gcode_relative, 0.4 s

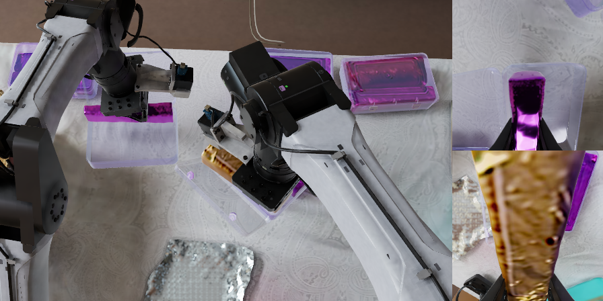R 284 -78 178, 0 0 -100, 80 -59 0, 39. L 452 141 70, -3 -20 -98, -100 -7 4, 26. Camera 61 -27 816, 40 2 -92, 5 -100 0

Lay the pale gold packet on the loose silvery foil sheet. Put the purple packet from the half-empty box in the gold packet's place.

T1 G91 G1 X-42.7 Y17.3 Z1.7 A0.0 B-0.1 C5.7 S0.4
T2 G91 G1 X-5.4 Y-22.3 Z6.0 A0.0 B0.0 C-3.8 S0.0
